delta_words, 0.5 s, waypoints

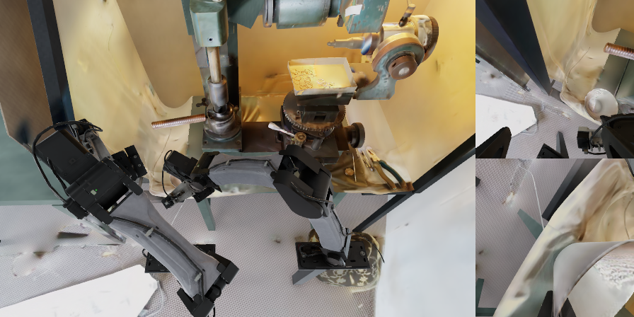R -162 765 369, -27 91 32, -56 -42 71, 6. L -300 500 289, -34 72 61, 87 0 49, 92. Camera 823, -2 85 53, 100 2 0

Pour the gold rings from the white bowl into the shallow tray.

R right 5 down 8 near 1 tipright 2 close 2 L right 0 tipaway 0
